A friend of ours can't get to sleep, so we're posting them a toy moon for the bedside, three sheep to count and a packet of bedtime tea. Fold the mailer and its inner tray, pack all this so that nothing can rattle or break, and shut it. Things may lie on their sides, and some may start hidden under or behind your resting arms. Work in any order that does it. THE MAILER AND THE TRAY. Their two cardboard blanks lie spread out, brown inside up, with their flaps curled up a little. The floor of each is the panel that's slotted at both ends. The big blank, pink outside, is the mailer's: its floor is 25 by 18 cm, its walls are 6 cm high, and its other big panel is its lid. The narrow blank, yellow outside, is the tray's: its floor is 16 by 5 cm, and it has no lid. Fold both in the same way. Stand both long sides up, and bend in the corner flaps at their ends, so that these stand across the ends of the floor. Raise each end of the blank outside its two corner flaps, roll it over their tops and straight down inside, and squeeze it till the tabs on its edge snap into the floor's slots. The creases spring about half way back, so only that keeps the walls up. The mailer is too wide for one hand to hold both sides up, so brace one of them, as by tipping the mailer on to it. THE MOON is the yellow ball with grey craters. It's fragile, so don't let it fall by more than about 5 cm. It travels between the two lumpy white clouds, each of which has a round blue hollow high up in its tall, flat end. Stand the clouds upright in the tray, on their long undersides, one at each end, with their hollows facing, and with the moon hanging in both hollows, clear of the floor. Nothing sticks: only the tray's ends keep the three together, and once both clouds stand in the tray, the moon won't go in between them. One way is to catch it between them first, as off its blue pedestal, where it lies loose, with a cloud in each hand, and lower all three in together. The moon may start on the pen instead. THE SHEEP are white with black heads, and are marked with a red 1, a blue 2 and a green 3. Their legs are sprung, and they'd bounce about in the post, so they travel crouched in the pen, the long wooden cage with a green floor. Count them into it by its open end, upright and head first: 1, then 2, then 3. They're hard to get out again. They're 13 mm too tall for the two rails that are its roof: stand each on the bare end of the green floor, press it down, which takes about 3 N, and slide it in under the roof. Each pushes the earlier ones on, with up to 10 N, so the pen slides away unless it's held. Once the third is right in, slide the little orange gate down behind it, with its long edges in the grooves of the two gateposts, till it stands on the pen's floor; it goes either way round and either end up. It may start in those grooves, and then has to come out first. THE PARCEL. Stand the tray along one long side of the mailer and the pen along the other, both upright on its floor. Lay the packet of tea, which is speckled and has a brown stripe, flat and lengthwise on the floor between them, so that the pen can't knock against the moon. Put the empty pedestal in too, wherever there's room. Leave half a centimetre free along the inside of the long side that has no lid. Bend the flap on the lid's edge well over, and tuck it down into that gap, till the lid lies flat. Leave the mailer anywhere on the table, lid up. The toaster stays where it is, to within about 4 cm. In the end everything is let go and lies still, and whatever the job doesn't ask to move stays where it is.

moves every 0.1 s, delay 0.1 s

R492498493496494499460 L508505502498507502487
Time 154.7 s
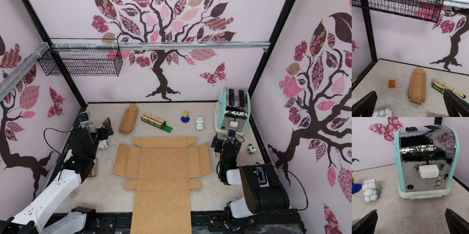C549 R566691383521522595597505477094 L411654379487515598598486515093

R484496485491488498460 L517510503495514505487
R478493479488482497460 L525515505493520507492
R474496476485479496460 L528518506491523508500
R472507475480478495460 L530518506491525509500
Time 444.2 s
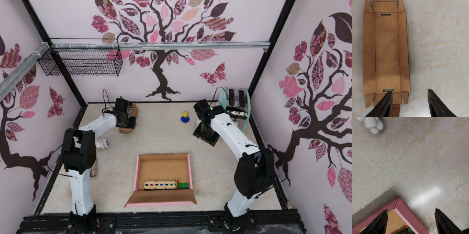C549 R537682370506598519583506445066 L434705415509586550599496489049

R505510498496500496500 L489493509503496504500
R505510498496500496500 L489493509503496503500
R505510498496500496500 L489493509503496503500
R505510498496500496500 L490493509503496503500
R506510498496500496500 L490493509503496503500
R505509498496500496500 L490493508503496504500
R504507498497500497500 L490493509503497504500
R503505498498500498500 L490493509503497504500
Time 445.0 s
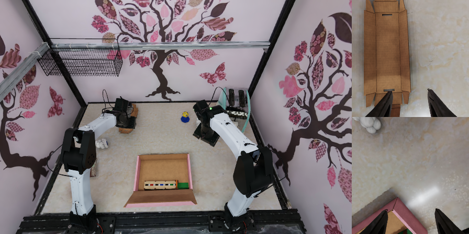C549 R537683370508598517583503444066 L433705415509586550599496490049

R503504498 L490493509503497503500
R503504498 L490493509503497503500
R503504498 L490493509503497503500
R503504498 L490493508503497503500
R503504498 L490493509503497503500
R502504498 L491494508502497503500
R502504498 L492494507502497503500
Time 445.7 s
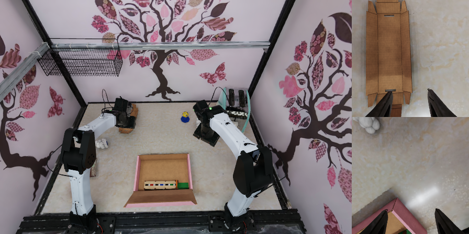C549 R537683370509598518583503444066 L433705416508586551599496491049

R502504498 L493495506502498503500
R502503498 L493497504501498503500
R502503498 L493497504501498503500
R501503498 L493497504501498503500
R501503498 L493497504502498503500
R501503498 L492506510499497503517
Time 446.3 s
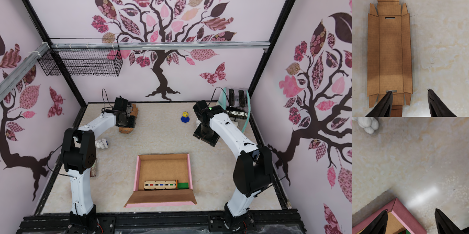C549 R537683370509598517583502444066 L432705416507586551600497491053

R501503499 L491516515497497503517
R501503499 L491523517496497503510
R501503499 L490526511495497502500
R501503499 L492517506496498502500
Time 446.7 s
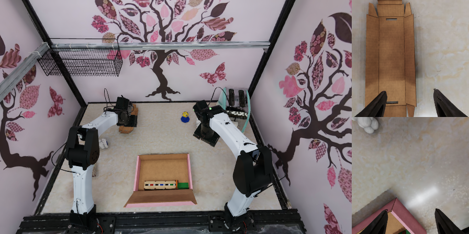C549 R537684370509598517583502444066 L431711420505588548600498493066

R501502499 L494511505
R501502498 L496507505
R501502498 L496506505
R501502498 L496507504
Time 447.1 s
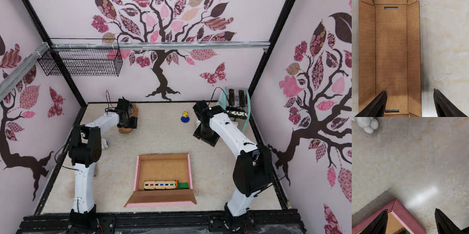C549 R537684370509598517583502444066 L430715420505589545600498493066

R501502498 L496508503500499501500
R501502498 L496508501
R501502499 L496510499499499502500
L496511499498499502500
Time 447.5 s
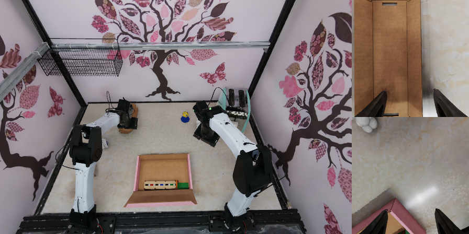C549 R538684369509598516583501444066 L430717420505589545600498493066

L496510499
L496508499
L496507499
L496507499
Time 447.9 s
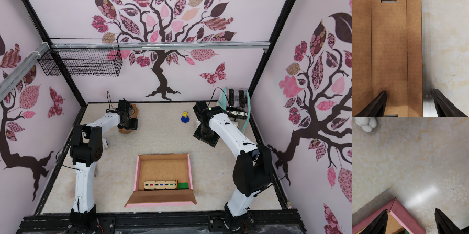C549 R538684369509598516583501445066 L430718421504589545600499493066

L496507499
L496507499
L496507499
L496507499
L496506499
L497506498
L497506498
L498506497
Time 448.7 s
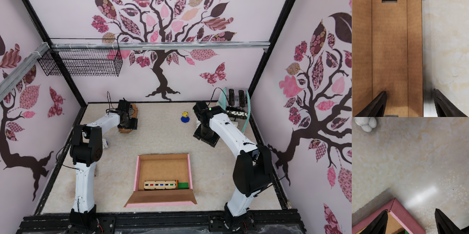C549 R538684369509598516583501445066 L430718421503589545600500494066

L498506497
L498506497
L498506497
L498506497
L498506497
L498506497
L498506497498500500460
L498506497498500500460
L502505496498501499460
L506503494497502498466
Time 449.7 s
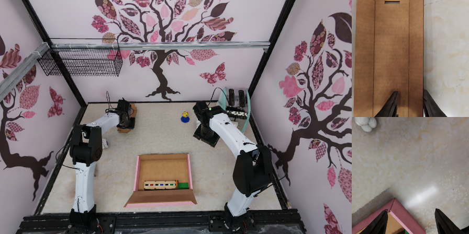C549 R538684369509598516583501445066 L428718422500589546600502496022

L506503493497502498478
L500500500500500500500
L500500500500500500510
L500500500500500500510
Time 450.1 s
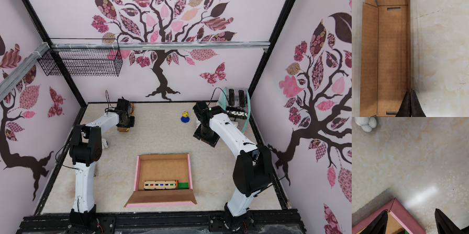C549 R538684369509598516583501445066 L427716423499588548600503496007

L501500500500500500508
L502495500
L502495500
L502495500
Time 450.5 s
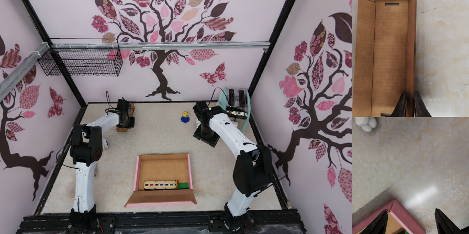C549 R538684369509598516583501445066 L427717423498588548600504497011

L502495500
L502495500
L502494500
L502495500
L502495500501500499490
L502495500501500499490
L503496499500501499495
L504496498
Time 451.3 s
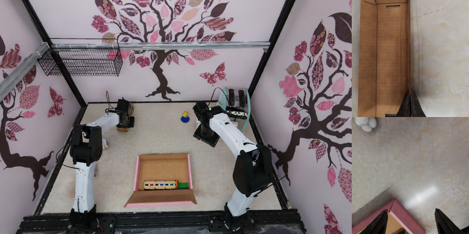C549 R538684369509598516583501445066 L426717424497587548600505497002

L504496498
L504496498
L505492498499503496499
L505488498499504493499
L505488498499504493499
L505489498499504494499
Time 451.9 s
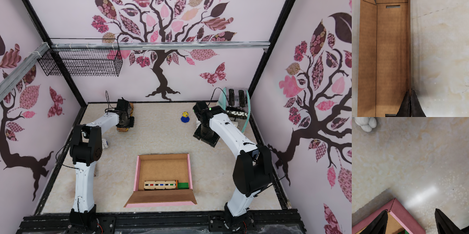C549 R538684369509598516583501445066 L426717424499588548600502497002

L505489498499503496499
L505489498499503497499
L505489498500503498499
L505490498500503498499
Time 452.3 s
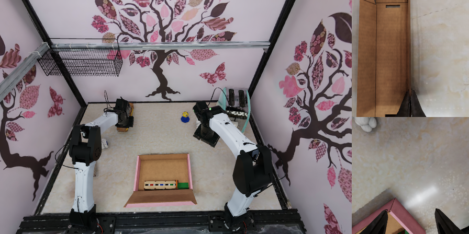C549 R538684369509598516583501445066 L426717424501588548600501497002

L505490498500503498499
L505490498500503498499
L505490498500503498499
L505490498500503498499
L505490498500503498499
L505490499500503498499
L505490499500502498499
L505491499
